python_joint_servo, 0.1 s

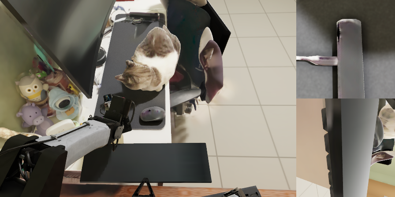R joints 102 125 64 -73 56 48, 89 21 40, 89 -21 -41, 40 -8 91, 93. L joints -29 101 49 -13 -18 -32, 351 96 26, 51 7 -85, 12 -99 -1, 51. Camera 13 -4 695, 54 -5 -84, -17 -98 -5
right.servo_j([1.782, 2.189, 1.121, -1.269, 0.979, 0.843])
right.gripper.move(0.093)
left.servo_j([-0.512, 1.759, 0.858, -0.218, -0.318, -0.559])
left.gripper.move(0.051)

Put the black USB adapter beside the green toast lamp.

right.servo_j([1.796, 2.222, 1.118, -1.303, 1.040, 0.892])
right.gripper.move(0.094)
left.servo_j([-0.500, 1.804, 0.883, -0.170, -0.336, -0.557])
left.gripper.move(0.052)
